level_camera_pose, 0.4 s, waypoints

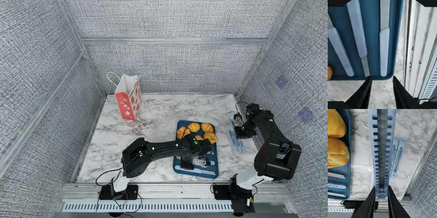R 452 765 405, 3 100 4, 99 -4 10, 24. L 120 802 259, 1 100 -1, -16 0 -99, 46. Camera 876, 0 77 63, 100 0 0
R613691351503600504599496510024 L530700315501600499484500401046

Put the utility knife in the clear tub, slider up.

R612691348500600499600500509000 L530700314499600500484500401046
